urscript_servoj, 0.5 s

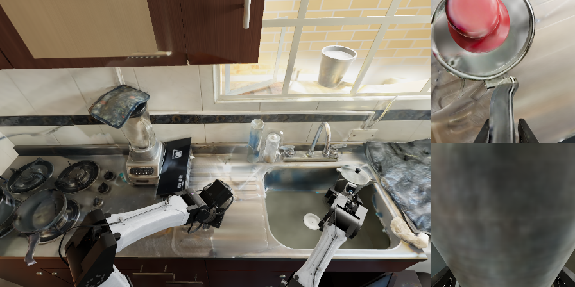R joints -42 165 85 75 -10 0, 476 -632 116, 85 -53 -9, -53 -85 -2, 93. L joints -51 94 67 -42 -13 -27, 264 -20 288, 40 -13 -91, -36 -93 -3, 29. Camera -116 -62 1043, 70 4 -71, 2 -100 -3
servoj([-0.7371, 2.8825, 1.4825, 1.3096, -0.1814, -0.0047]) # right
rq_move(4) # right
servoj([-0.8833, 1.6321, 1.1682, -0.7367, -0.2245, -0.4663]) # left
rq_move(178) # left

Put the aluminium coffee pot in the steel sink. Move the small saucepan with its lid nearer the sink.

servoj([-0.7448, 2.9618, 1.5281, 1.4213, -0.1917, 0.0072]) # right
rq_move(115) # right
servoj([-0.8779, 1.6431, 1.1003, -0.6069, -0.2195, -0.4625]) # left
rq_move(255) # left
